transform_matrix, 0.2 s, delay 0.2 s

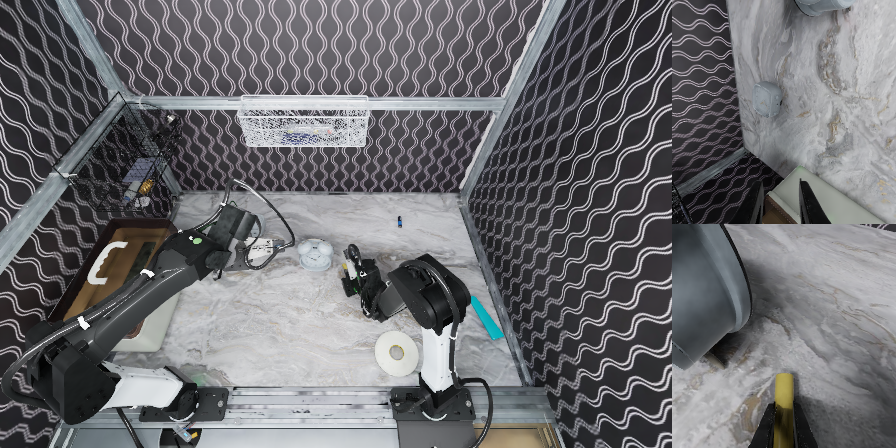R 382 -108 12, 75 36 -55, 44 -90 2, 14. L 335 180 228, 63 6 -77, -77 -6 -64, 27. Camera -118 -55 883, 63 -1 -78, -1 -100 1
right matrix: 0.490 0.441 0.752 0.382 0.259 -0.897 0.358 -0.108 0.833 0.019 -0.553 0.012; gripper: 0.014
left matrix: 0.082 -0.769 0.634 0.335 -0.997 -0.060 0.057 0.180 -0.006 -0.637 -0.771 0.228; gripper: 0.027

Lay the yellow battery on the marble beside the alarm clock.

right matrix: 0.493 0.447 0.747 0.383 0.252 -0.895 0.369 -0.099 0.833 0.007 -0.554 0.011; gripper: 0.008
left matrix: 0.083 -0.768 0.635 0.335 -0.997 -0.060 0.057 0.180 -0.006 -0.637 -0.771 0.228; gripper: 0.028
